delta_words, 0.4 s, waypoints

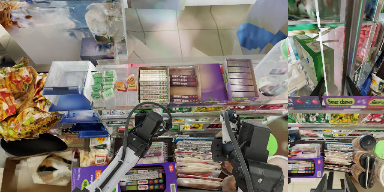R 242 672 144, -1 87 50, 100 0 3, 26. L -9 844 287, -2 70 71, 3 71 -70, 33. Camera 1132, -1 91 41, 100 1 0

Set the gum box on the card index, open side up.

R right 0 tipaway 0 open 1 L left 8 up 52 away 10 tipaway 7 ccw 1 tipright 2 open 1
